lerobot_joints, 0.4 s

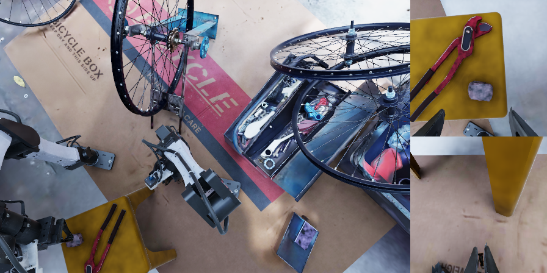R joints 54 72 34 -65 -46 -99, -25 -93 79, -67 31 -67, 49 87 -10, 6. L joints -143 85 114 -93 3 8, -236 98 333, -38 -23 -90, -48 88 -2, 74. Camera 24 -340 1013, 16 15 -98, 22 -97 -11
{"right_j1.pos": 54.3, "right_j2.pos": 72.0, "right_j3.pos": 33.8, "right_j4.pos": -64.6, "right_j5.pos": -46.4, "right_j6.pos": -99.0, "right_grip.pos": 6, "left_j1.pos": -142.7, "left_j2.pos": 85.2, "left_j3.pos": 113.7, "left_j4.pos": -93.0, "left_j5.pos": 3.4, "left_j6.pos": 8.0, "left_grip.pos": 81}

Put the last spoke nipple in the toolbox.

{"right_j1.pos": 25.5, "right_j2.pos": 64.1, "right_j3.pos": 50.4, "right_j4.pos": -83.6, "right_j5.pos": -24.9, "right_j6.pos": -97.1, "right_grip.pos": 1, "left_j1.pos": -142.7, "left_j2.pos": 85.2, "left_j3.pos": 113.7, "left_j4.pos": -93.0, "left_j5.pos": 3.4, "left_j6.pos": 8.0, "left_grip.pos": 81}
